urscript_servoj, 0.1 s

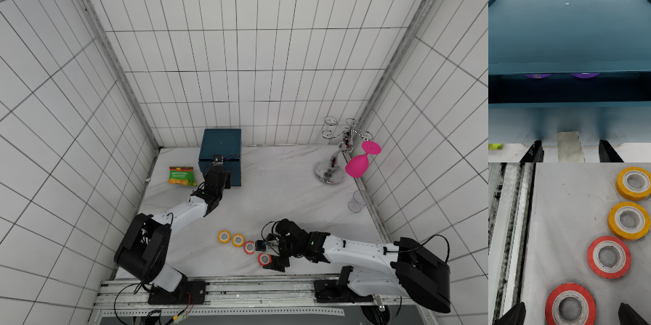R joints 56 74 29 -9 -21 -26, 113 -21 53, 0 66 -75, 100 -1 0, 79. L joints -26 90 52 8 -23 -11, 432 161 169, 89 -1 -45, -2 -100 -2, 47. Camera -107 55 875, 64 0 -76, -1 -100 -1
servoj([0.9794, 1.2857, 0.4994, -0.1542, -0.3687, -0.4560]) # right
rq_move(36) # right
servoj([-0.4617, 1.5676, 0.9111, 0.1476, -0.4057, -0.1901]) # left
rq_move(126) # left

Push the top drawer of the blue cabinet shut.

servoj([0.9801, 1.3095, 0.4453, -0.0737, -0.3396, -0.4189]) # right
rq_move(32) # right
servoj([-0.4312, 1.6351, 0.9992, 0.1998, -0.3820, -0.1635]) # left
rq_move(128) # left
